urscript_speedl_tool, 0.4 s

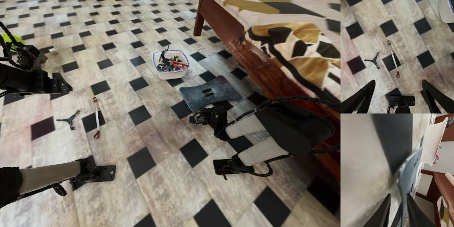R 218 597 371, -23 51 83, -12 -86 49, 31. L -421 312 281, -2 88 47, 100 -2 9, 94. Camera 620, 2 86 50, 100 -3 0

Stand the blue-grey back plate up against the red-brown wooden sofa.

speedl(in_tool([0.000, 0.035, 0.058, 0.00, 0.00, 0.00]), a=5) # right
rq_move(168) # right
speedl(in_tool([0.000, 0.000, 0.000, 0.00, 0.00, 0.00]), a=5) # left
rq_move(0) # left
